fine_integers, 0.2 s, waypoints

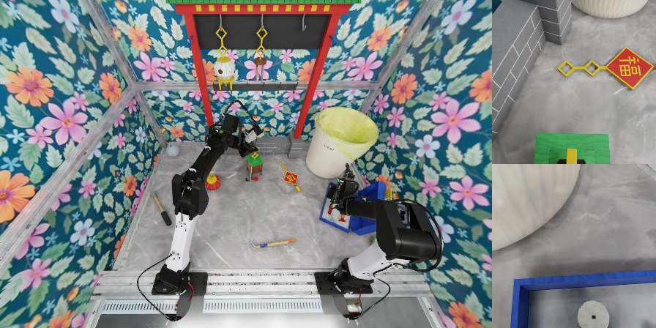R 379 -415 31, 64 -40 -66, -53 -85 1, 27. L 519 12 201, 27 -74 -61, -94 -33 -1, 5. Camera -46 62 799, 62 0 -78, 0 -100 0
37950,-41490,3130,25651,-7268,11622,2739,51920,1176,20112,19931,-14177,9881,487

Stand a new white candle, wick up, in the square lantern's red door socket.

38947,-42095,3530,25473,-7368,11899,2862,51923,1183,19912,20131,-14186,9626,0
